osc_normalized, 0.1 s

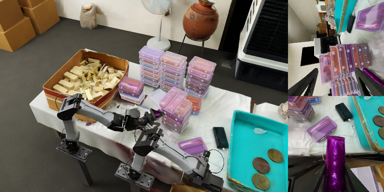R 104 -513 144, 65 -2 -76, -5 -100 -1, 42. L 252 -242 239, 70 -68 -20, -10 18 -98, 88. Camera -462 -466 1200, 63 28 -72, 41 -91 0

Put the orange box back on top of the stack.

[0.000, 0.000, 0.000, 0.000, 0.000, 0.000, 0.22, 0.039, 0.030, 0.023, -0.038, -0.030, 0.041, -0.91]
